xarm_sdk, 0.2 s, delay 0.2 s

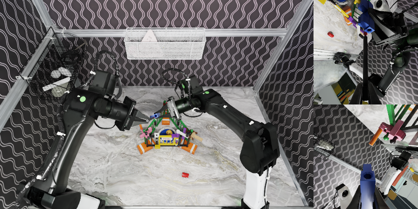R 337 58 253, -17 92 -36, -75 -36 -55, 16. L 244 100 357, 14 -77 -62, 64 -40 65, 11. Camera -125 56 891, 63 1 -78, 0 -100 -1
right.set_servo_cartesian([337.4, 58.4, 253.4, -122.8, 48.8, -15.2])
right.set_gripper_position(144)
left.set_servo_cartesian([244.4, 100.3, 357.5, 133.4, 26.2, 33.0])
left.set_gripper_position(99)

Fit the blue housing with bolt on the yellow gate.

right.set_servo_cartesian([337.4, 58.3, 253.1, -122.9, 48.9, -15.3])
right.set_gripper_position(7)
left.set_servo_cartesian([247.5, 98.5, 363.7, 133.4, 26.2, 33.1])
left.set_gripper_position(5)
